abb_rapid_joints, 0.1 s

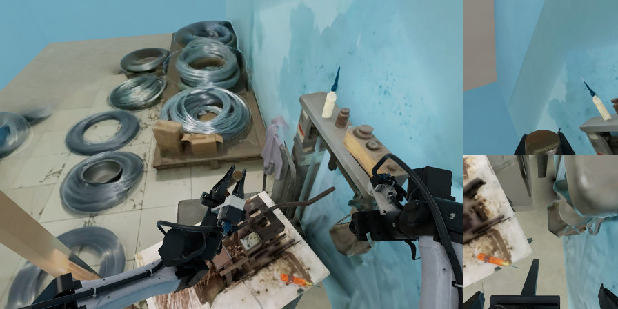R joints -23 65 91 -91 -11 -21, 199 -359 298, 46 1 -89, 0 -100 -1, 92. L joints -59 87 57 69 -19 47, 267 -31 453, 66 -46 60, -23 -87 -43, 21. Camera -87 -15 865, 71 -1 -71, -5 -100 -3
T_ROB_R: MoveAbsJ [-23.2,65.1,91.4,-91.4,-10.9,-20.5], vmax, fine, tool0;
T_ROB_R: g_MoveTo 91.8;
T_ROB_L: MoveAbsJ [-59.4,87.2,56.7,69.0,-19.0,46.9], vmax, fine, tool0;
T_ROB_L: g_MoveTo 20.8;

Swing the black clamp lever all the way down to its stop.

T_ROB_L: MoveAbsJ [-63.3,85.6,51.8,66.1,-8.6,58.3], vmax, fine, tool0;
T_ROB_L: g_MoveTo 0.0;
